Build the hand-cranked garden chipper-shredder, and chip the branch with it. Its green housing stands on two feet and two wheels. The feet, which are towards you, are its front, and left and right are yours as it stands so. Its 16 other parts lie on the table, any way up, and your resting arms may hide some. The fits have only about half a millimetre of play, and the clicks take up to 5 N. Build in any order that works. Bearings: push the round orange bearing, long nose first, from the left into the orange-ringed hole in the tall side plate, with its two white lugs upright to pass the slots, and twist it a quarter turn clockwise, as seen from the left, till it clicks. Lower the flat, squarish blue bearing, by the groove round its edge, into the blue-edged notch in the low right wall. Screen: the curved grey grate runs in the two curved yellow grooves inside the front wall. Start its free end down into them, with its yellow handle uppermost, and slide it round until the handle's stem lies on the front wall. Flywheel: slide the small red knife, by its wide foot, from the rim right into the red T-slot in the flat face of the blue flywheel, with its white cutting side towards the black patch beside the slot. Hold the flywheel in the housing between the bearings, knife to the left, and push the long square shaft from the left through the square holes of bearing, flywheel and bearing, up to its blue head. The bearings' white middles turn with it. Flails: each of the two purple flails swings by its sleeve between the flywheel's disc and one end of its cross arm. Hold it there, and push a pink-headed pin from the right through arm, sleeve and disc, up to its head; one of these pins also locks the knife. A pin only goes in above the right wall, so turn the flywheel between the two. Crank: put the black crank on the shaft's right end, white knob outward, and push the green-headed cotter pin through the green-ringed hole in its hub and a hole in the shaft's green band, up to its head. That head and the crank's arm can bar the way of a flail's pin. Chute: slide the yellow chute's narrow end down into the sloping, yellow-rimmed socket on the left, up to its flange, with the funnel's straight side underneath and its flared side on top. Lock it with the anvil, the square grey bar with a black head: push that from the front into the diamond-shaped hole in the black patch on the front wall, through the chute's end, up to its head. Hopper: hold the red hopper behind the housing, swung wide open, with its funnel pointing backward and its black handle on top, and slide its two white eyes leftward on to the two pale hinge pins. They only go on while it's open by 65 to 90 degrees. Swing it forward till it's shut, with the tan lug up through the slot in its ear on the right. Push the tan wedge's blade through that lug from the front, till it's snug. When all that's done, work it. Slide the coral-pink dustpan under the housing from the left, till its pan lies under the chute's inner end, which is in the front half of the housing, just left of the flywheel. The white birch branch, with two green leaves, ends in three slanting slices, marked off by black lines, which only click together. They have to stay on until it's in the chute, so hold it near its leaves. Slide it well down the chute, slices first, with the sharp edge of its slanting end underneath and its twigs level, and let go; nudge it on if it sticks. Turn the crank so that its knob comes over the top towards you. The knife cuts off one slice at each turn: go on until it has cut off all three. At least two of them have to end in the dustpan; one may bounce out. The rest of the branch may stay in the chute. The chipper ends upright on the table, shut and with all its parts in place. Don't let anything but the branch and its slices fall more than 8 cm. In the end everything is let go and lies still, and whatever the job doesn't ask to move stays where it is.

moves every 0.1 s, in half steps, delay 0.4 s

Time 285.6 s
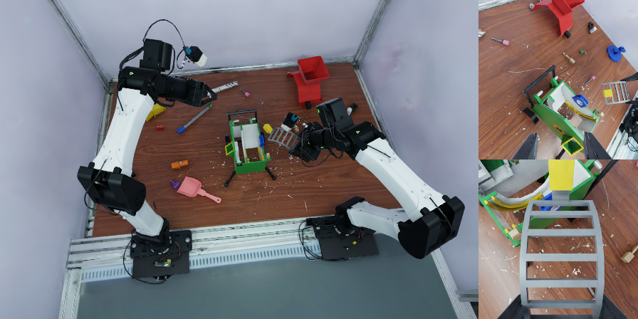C563 R542693362452579537553493584053 L484660387568564535569460439036

R442434561526530518490 L545512514505516488500
R446434559526530518490 L537512511505512490500
R437432557526526518490 L535512509503510492500
R443434553524524518490 L533516509501508494500
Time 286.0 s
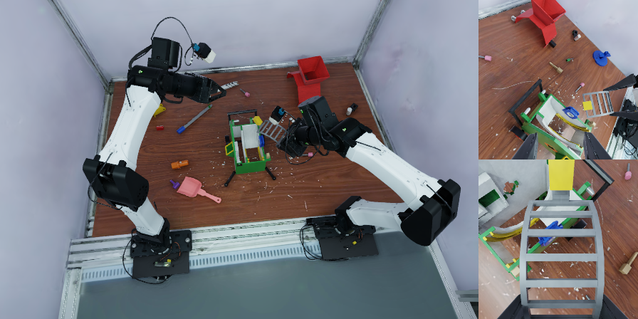C563 R533690366454577543560491579053 L491659389576557532560458432036

R455436548524522518490 L527514509501506494500
R462438545522520518490 L522512506499506494500
R464440541523518516490 L516510503498504496500
R464442539521516516490 L512506503498504496500
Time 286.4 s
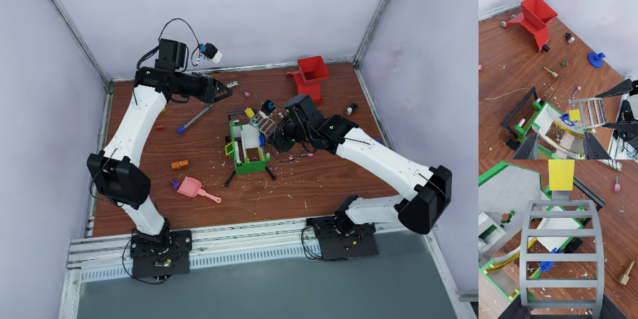C563 R526687370457575550567489574053 L494660391578555530557458429036

R465444537521516516490 L512508501498504496500
R467446535521514516490 L512508501498504496500
R467446533521514516490 L510508501
R469446533521514516490 L508506501
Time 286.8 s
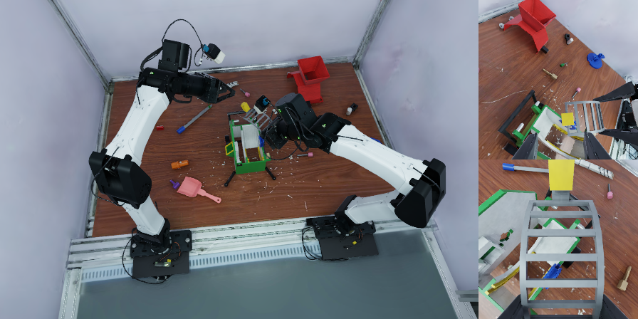C563 R523685372458573554571488570053 L495661391578554530556458429036

R473446532521512516490 L504502500
R477448530519510516490
R479450528519508514490
R480450526517508514490
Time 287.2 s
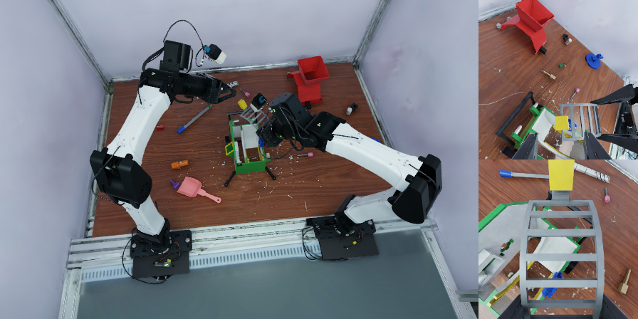C563 R520684374460572557573488567053 L497662391580553529555457428036

R480452526517508514490
R482454524517508514490
R484460521515506513490
R488470517511504509490
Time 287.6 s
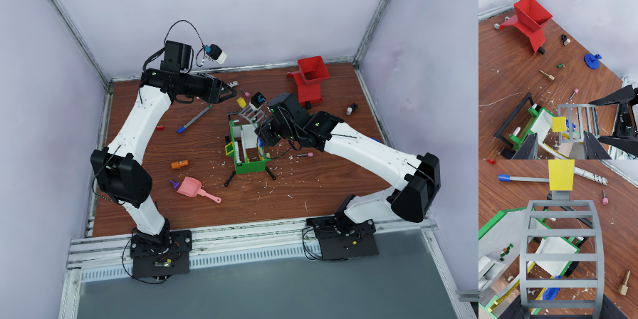C563 R520684374460571558574488566053 L497662391580553529554457428036

R491480511507502507490
R493488505504500504490
hold
R500504498
